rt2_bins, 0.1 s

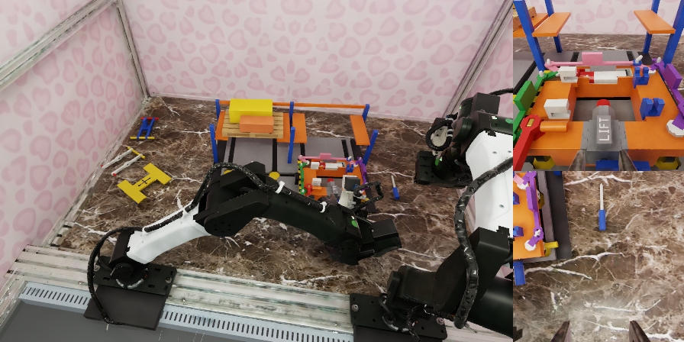R 239 -347 209, 41 -1 -91, -1 -100 1, 42. L 256 -170 88, 96 9 -26, 9 -100 -2, 25. Camera -278 -32 746, 67 10 -74, 15 -99 0

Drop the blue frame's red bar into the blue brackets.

0 128 128 128 128 128 128 142 128 128 128 128 128 128 188
